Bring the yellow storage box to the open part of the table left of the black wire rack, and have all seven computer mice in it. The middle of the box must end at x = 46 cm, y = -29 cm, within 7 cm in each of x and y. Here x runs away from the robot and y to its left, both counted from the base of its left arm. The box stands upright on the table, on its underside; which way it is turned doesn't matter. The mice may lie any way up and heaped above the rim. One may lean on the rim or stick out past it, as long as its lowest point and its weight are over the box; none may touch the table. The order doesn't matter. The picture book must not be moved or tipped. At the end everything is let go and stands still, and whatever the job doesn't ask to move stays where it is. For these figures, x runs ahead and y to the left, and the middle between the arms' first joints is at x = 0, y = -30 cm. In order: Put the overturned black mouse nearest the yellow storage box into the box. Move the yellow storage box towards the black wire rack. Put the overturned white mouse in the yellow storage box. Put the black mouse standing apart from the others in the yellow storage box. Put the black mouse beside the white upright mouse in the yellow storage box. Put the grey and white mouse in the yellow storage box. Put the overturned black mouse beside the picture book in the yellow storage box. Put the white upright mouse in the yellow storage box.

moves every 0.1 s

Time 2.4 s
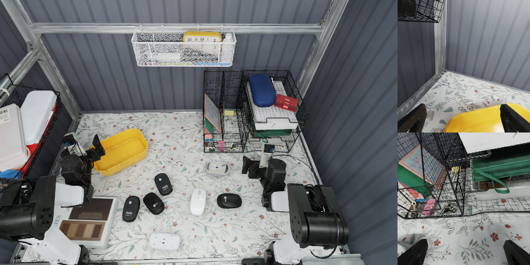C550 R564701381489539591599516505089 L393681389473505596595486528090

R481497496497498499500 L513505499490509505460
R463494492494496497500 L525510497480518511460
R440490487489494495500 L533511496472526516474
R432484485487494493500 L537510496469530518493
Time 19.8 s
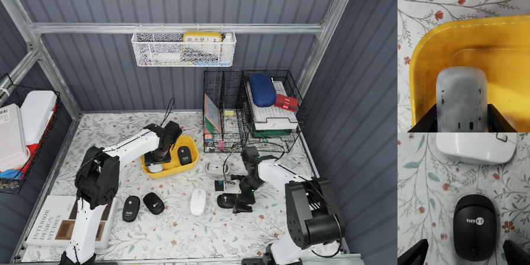C550 R538715340464593492497507600088 L457714383469592523592522533056

R490530517507500500500 L498526509507499496490
R493516516507500500500 L501517509507500496490
R496508512506500499500 L502514507506500497490
R497502508505500499500 L501507505504501498514
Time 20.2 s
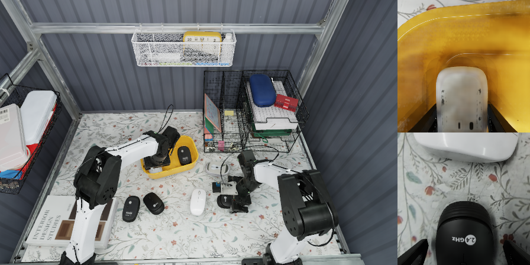C550 R536721343463593496497503600088 L456720384471592527592519535056

R498502505503500499500 L500506502502501498512
R499502503502500499489 L503489501501501498511
R499502502502500498489 L505470499
R500501501501500498460 L510444498
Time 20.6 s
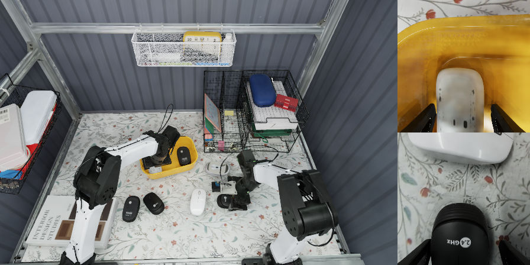C550 R535721344463593498497501600069 L457718386472592529592517535067

R500501500501500499460 L515422497
R501485501501500499460 L514430469500495497518
R501471501501500499460 L510446438499489496518
R497447504500503499460 L504474409498483495509
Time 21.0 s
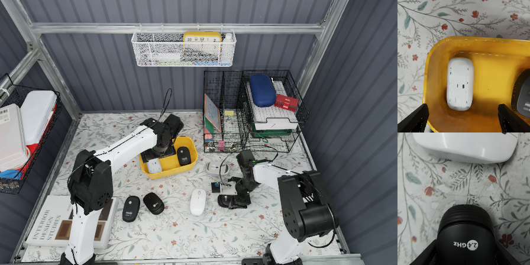C550 R536719343465594497497502600058 L462700379473592530590513541085

R490426511502505501460 L502490403501478492500
R471426524501516502490 L500500411504476491500
R457438529498526502490 L502502422506475490500
R444463536494538502490 L505500440508478490500
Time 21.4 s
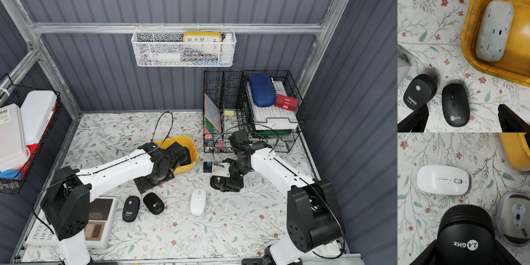C550 R525698353463593507510497599058 L461700350471592526582510556085

R440481543493547502490 L506499450507481490500
R440494551494554502490 L504498470505487492500
R440495558498557503490 L502497484503491494500
R437491565502559504490 L501497493501495496500
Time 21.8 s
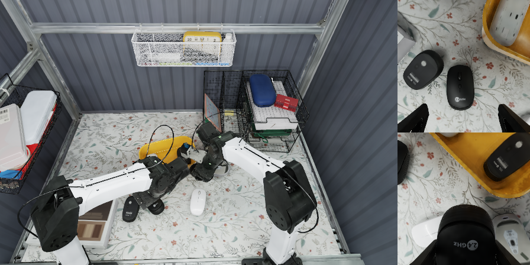C550 R505698364470595514552504585058 L463700342473592528575502566085

R436488569505559505490 L499497494500497497500
R438488567506555505490 L499497493
R444489562505550505490 L499497493
R458490549504540504490 L499497494
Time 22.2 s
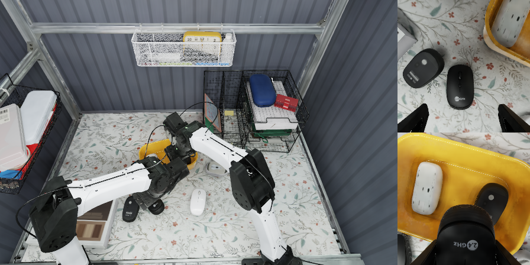C550 R482698383477593530585504552058 L463700341474592528574501568085

R469492539503532502490 L499498495
R488494522501521500490 L499499497
R499494512501513499490 L499500497
R507495503500507498490 L499501498
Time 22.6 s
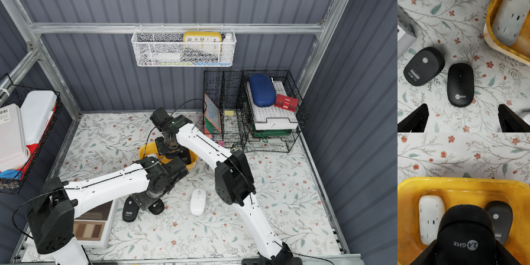C550 R475698389483593534594505534058 L463699341475593527574500568085

R505493504502504499490
R502491507503503500490
R500491508504502501490
R499491508504501501490
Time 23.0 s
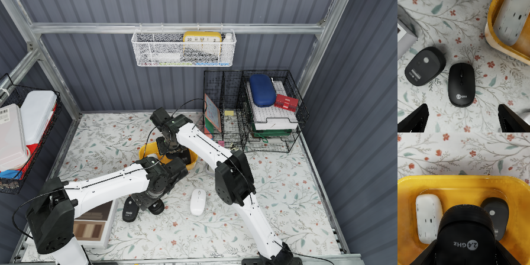C550 R477697389485593534595504532058 L462700340475593527574501568085

R499495506503501500490
R499496505
R499498504
R500503501
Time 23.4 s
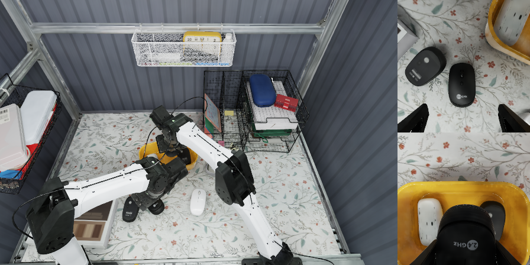C550 R476695391485592537595503531058 L462700340475593527574501568085

R500504500
R500503500
hold
hold
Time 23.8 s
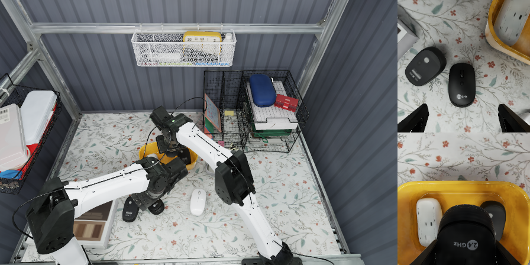C550 R476696391485592536595503531058 L462700340475593527574501568085

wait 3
R499518500 L499518502500501501500
R497536500500500501490 L498537503500502501500
R497552499 L499550504
R496553499 L503554508501503499500
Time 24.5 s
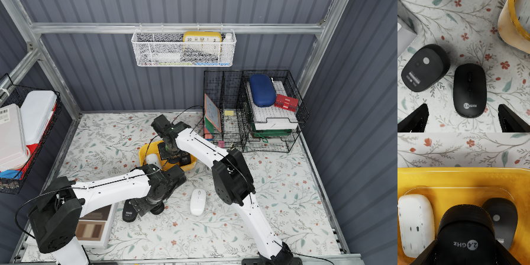C550 R477709389488593534595501531058 L460710338472593525575505566085

R491541504503500504490 L507547512503502498500
R490536505504500505490 L508538514503502497500
R491529503503500504490 L509523513504501496500
R494526500 L507513512503501497500
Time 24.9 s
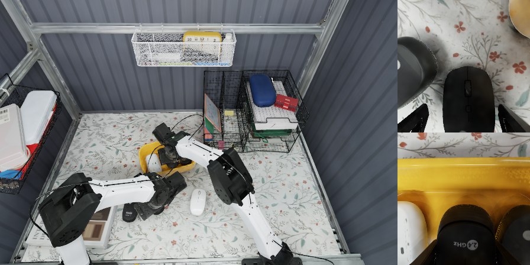C550 R475718391484591537595504531058 L461720339474593526576503565085

R499522497499500500514 L505507509502500498500
R499513497499500500512 L503506507
R500492496499500500511 L501506506501500500493
R503477494 L501506505500500500493
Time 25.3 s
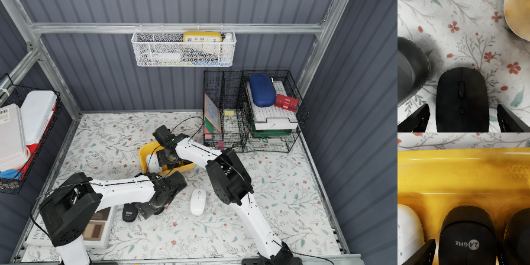C550 R475720391484591538595504531070 L461721340475593528576501565080

R506451493 L500505504500500500460
R506427494 L500502502500500500460
R528424489500489500519 L501486501500500500460
R551430481499479500519 L501471501500500500460
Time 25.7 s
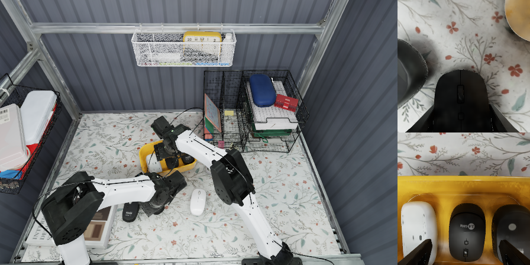C550 R477706390483592537594503535084 L461721341474593527576502565059

R572453474498465498510 L501446502500500500460
R577473477498457498500 L501425503501500499460
R571492477499450498500 L498422522500505500490
R561500474500444499500 L491432540498509503490
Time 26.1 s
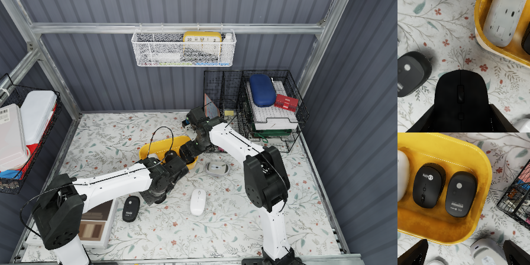C550 R505699386477594526578502562088 L464702347478593530577497564059

R554498472501444500500 L485460559495516507490
R552492472502445502500 L485484568493523511490
R544488472502454503500 L490501567492527512490
R537489471501462503500 L495503565493529510490
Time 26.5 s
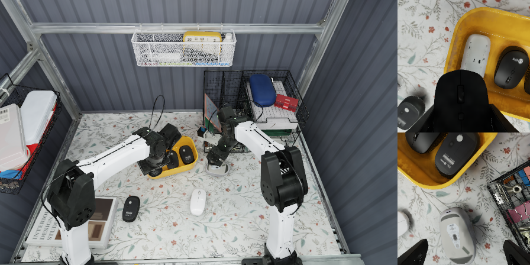C550 R524701383471595515546500589088 L460697371475592529585506552059

R519491473500473504500 L499497556495525507490
R505491476499482504500 L501493548497520504490
R496491480499488505500 L503492527498514502490
R495490482498492505500 L503494510498509501490
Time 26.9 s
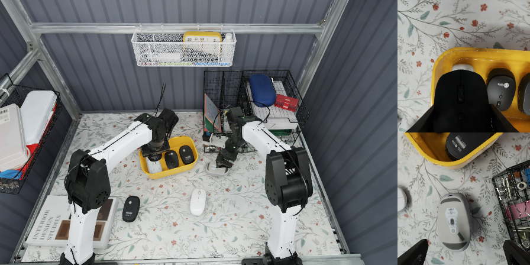C550 R528701382469594511531499595088 L459697386476592531592512536059

R495490483498494504500 L503495499498506501490
R495490483498496504500 L504495499499503500490
R496491486498497504500 L505495500
R498494491498499503500 L506494501
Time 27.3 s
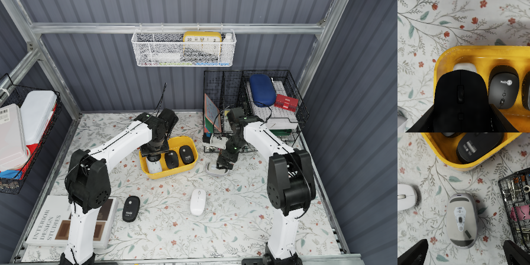C550 R528698378466593510527500596088 L458697385476592530593514533059

R498499495 L505495501
R499502498 L504497501
R500502499 L502500500
R501502500
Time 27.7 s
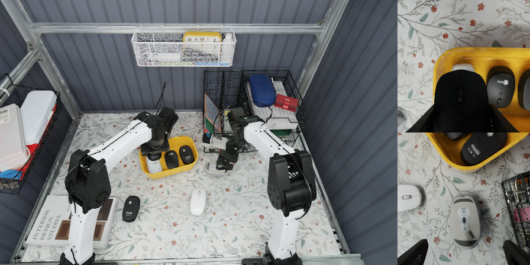C550 R527698377464593508527502596088 L459696386477592530594513533059

R501502501
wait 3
R499520502500503499500 L498515499
R498538503500505499500 L496529498501499499490
R498551505501506499500 L494539497
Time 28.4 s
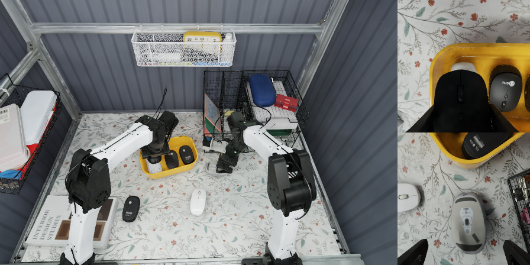C550 R528704375465593507529504596088 L458702384475593528593515533059

R497553510502506498500 L496535499502498498490
R496547515504505498500 L499523506505498497490
R496540515504503498500 L500518508506498496490
R498525514504502499500 L498516507505499497490
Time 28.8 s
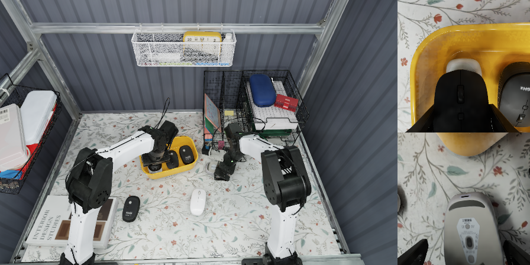C550 R527717375465593508532504595088 L458712383476593528593514533059

R498515512504502499500 L496514505503499498490
R499509509503501499500 L497507505503499498514
R500509506 L497502504502499499512
R501509503500501498495 L498485501501499500511
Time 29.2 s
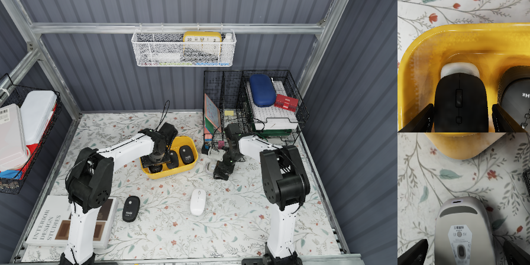C550 R526718378465593511532501595087 L458714384477593530593512534070

R501509503500501498495 L500468500
R501508501499501498460 L498449488501502499512
R501506501499501498460 L496437475502504498512
R500490500500500499460 L484451446501511497507
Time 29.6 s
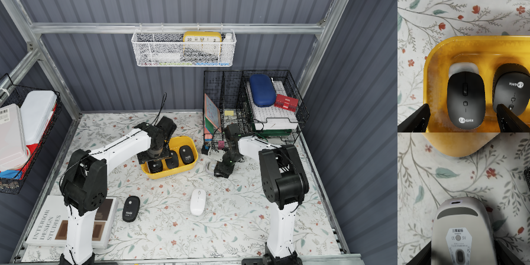C550 R526719378466593511533501594064 L457703382479593531594511532081

R500478500500500499460 L477468426501517496500
R500456501500500499460 L473489415500523495500
R500434502501500500460 L477499422502525493500
R485421510503508501490 L484501434505525491500
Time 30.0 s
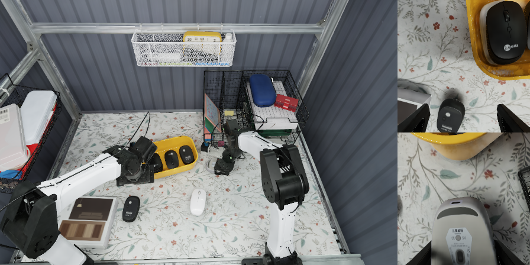C550 R526712379468594509534503594064 L446699352487594531599509513082

R472417512505515501490 L487500440505524491500
R457437514506528501490 L492499452505520492500
R451460514505539500490 L494500460504516493500
R453478517505548500490 L499501477502510495500
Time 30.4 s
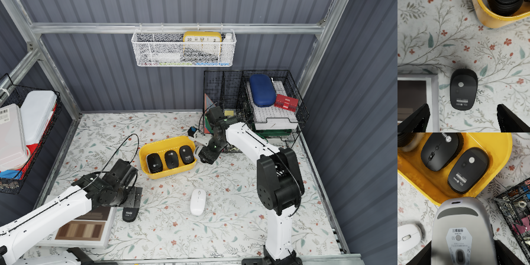C550 R511697382473594520553498584064 L441699336500594535600502495082

R455483526507553500490 L501501489501506497500
R456488535509555499490 L503501497501503498500
R458491537509555499490 L502501498
R466491531508547499490 L502501498
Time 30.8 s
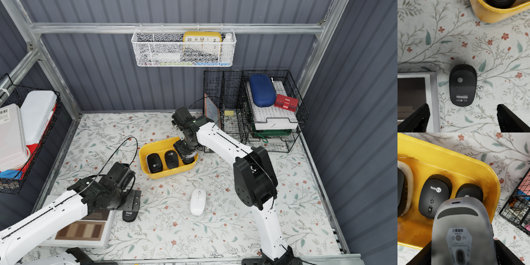C550 R494697388486593533582492557064 L441699334502594535600501493082

R475489524506539498490 L502501498
R494488514504527498490 L502500499
R506488508503518498490
R515489501502510497490 L501498501
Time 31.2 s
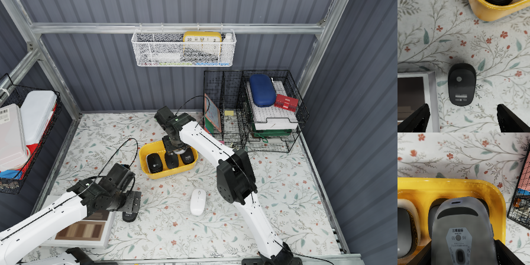C550 R486698393498592539595490530064 L442700334503593536600500492082

R511488503502506498490
R508487506503504500490
R506486507504503500490
R503487506504502501490
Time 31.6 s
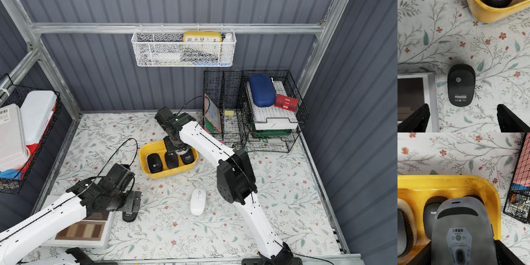C550 R487697393501592539596488527064 L442700334504593536600499492082

R502488505503501501490
R501490504
R501491503
R501494502
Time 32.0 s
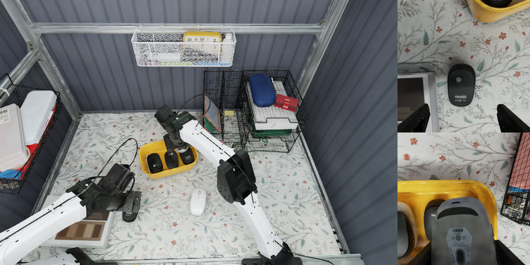C550 R487696394501592540596488526064 L442700334504593536600499492082

R501497501
R500497500
R500497500
R500497500
R500497499
R500497500
R500497500
R500497500
R499497500
R499497499
R501510501 L500518501499502501500
R503522502502499501490 L501537503499504501500
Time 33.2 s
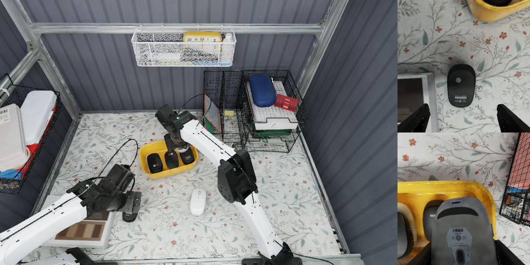C550 R488696394501591541596488526064 L442702333503593536600500491082

R504533503 L501549504499505501500
R503539505 L504549508501504500500
R498534509503499502490 L506535514504502498500
R497530508503499502490 L508526518505501497500
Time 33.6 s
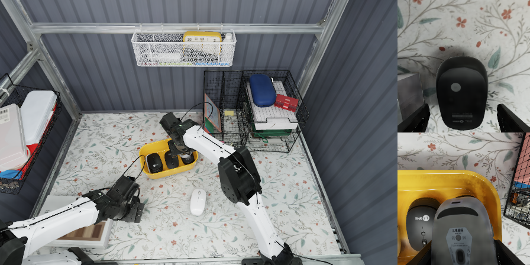C550 R491706394501591540596487526064 L441719331501595531599503486082

R497524507502499502490 L507512517506500496500
R497521505 L505504514505500497500
R498516504501499501514 L503500510504499497500
R499515501500499500512 L502499507
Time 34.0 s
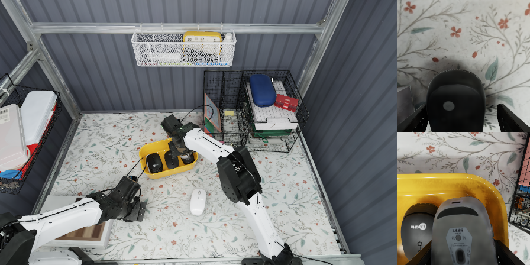C550 R490708396500590543596488525070 L443721334504594535599501485082

R497499498499499500511 L500501504501499499495
R497484496 L499501503500499499495
R499464486 L499501502499499500460
R500449478498501500500 L499501500499500500460
